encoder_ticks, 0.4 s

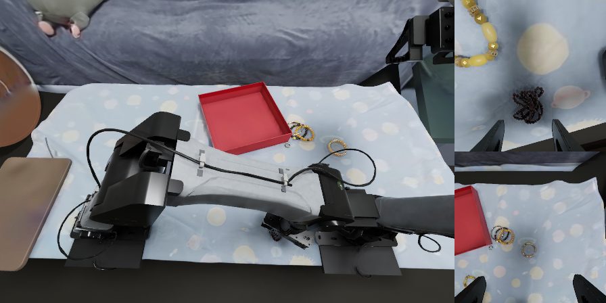R joints -12 76 98 -84 -7 -12, 272 -346 311, 48 2 -88, 2 -100 -1, 92. L joints -90 129 104 -66 1 -62, 0 -121 37, -1 1 -100, -46 -89 -1, 52. Camera -80 9 548, 50 1 -87, 2 -100 0
1911,2912,3163,1091,1971,1917,92,1028,3512,3233,1296,2054,1339,52

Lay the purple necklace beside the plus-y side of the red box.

1911,2912,3163,1091,1971,1917,92,1029,3538,3221,1322,2054,1362,53
